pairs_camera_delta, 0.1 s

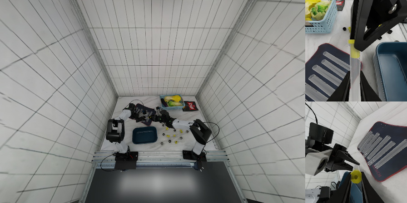R -24 159 883, -85 -5 53, 51 17 84, 21. L -81 182 907, 76 37 53, 9 76 -65, 18. Camera 923, 0 -64 -76

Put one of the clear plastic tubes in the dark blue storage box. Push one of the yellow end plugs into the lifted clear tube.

R: position x=+1 y=+3 z=+0 rotation rx=-0.3 ry=+0.3 rz=-0.3 grip=-16 | L: position x=-1 y=+0 z=+1 rotation rx=+0.0 ry=+0.0 rz=+0.4 grip=-15
